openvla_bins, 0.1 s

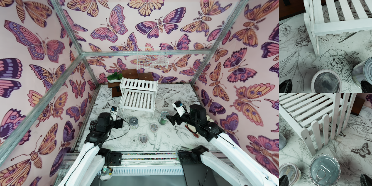R 230 142 653, -54 -13 83, 76 -50 41, 92. L -168 186 696, 23 -18 96, 96 22 -19, 91. Camera 803, -1 -64 -77

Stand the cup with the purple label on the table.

128 128 128 128 128 128 255 128 125 122 123 127 129 254
